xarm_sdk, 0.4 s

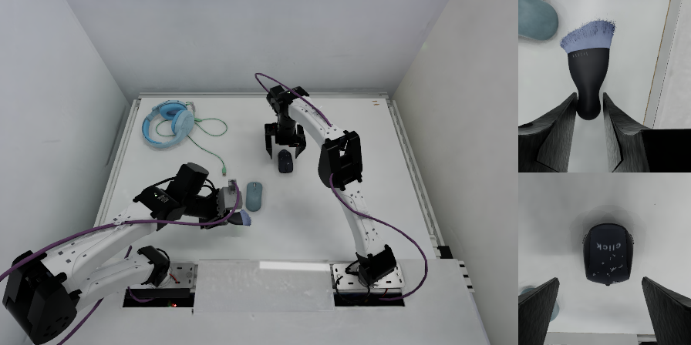R 416 -76 52, 2 3 -100, 4 -100 -3, 87. L 150 114 113, 9 -69 -72, -99 -15 2, 25. Camera -110 13 856, 49 0 -87, 0 -100 0
right.set_servo_cartesian([416.4, -76.0, 51.9, -178.4, -1.1, 2.3])
right.set_gripper_position(808)
left.set_servo_cartesian([150.1, 113.7, 113.5, 178.5, -44.3, -80.3])
left.set_gripper_position(233)

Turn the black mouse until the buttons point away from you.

right.set_servo_cartesian([412.4, -81.0, 23.2, -180.8, 1.6, 3.3])
right.set_gripper_position(811)
left.set_servo_cartesian([152.0, 112.2, 116.5, 181.2, -45.2, -79.7])
left.set_gripper_position(0)
